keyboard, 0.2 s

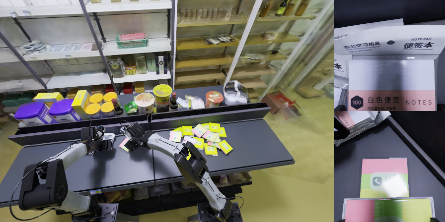R -228 769 401, -56 77 31, 49 0 87, 76. L -412 806 400, -1 88 48, 100 0 2, 87. Camera 854, -1 76 65, 100 1 0

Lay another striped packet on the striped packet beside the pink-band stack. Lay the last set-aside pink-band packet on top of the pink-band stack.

R> x41 L> r2 w1 z4
